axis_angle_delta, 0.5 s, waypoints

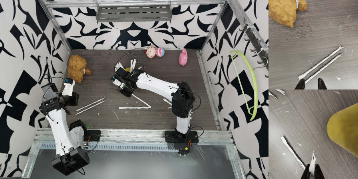R 247 33 141, 26 19 -95, 85 -50 14, 6. L 189 333 180, 63 -8 -77, -13 -99 0, 20. Camera -192 -35 917, 50 3 -86, 1 -100 -2

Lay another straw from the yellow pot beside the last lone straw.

right position: -2.6 3.0 -6.2; rotation: -0.50 0.39 0.77 23.3; gripper: 0.5
left rotation: -0.59 -0.80 -0.15 0.1; gripper: 2.1
